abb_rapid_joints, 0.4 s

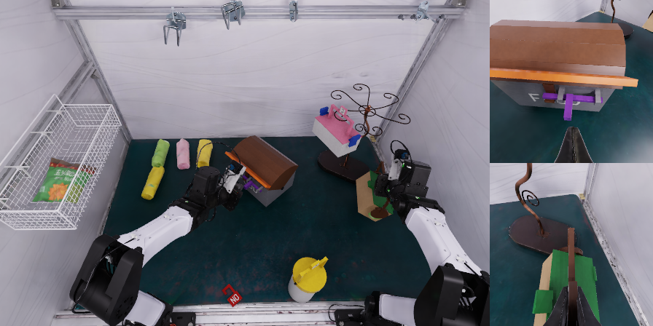R joints -16 73 52 -15 1 -3, 375 -410 191, 78 -23 -58, -25 -97 4, 9. L joints -27 84 50 4 15 9, 368 72 168, 63 -60 -49, -70 -72 -1, 0. Camera -133 63 875, 65 -1 -76, -2 -100 0
T_ROB_R: MoveAbsJ [-15.6,72.8,51.6,-14.5,0.5,-2.6], vmax, fine, tool0;
T_ROB_R: g_MoveTo 8.5;
T_ROB_L: MoveAbsJ [-27.1,84.4,50.0,3.6,14.8,8.8], vmax, fine, tool0;
T_ROB_L: g_MoveTo 0.0;

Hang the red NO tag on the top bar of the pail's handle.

T_ROB_R: MoveAbsJ [-18.4,73.5,67.2,-32.3,-0.9,-3.7], vmax, fine, tool0;
T_ROB_R: g_MoveTo 0.0;
T_ROB_L: MoveAbsJ [-28.1,83.2,49.3,2.2,16.3,8.5], vmax, fine, tool0;
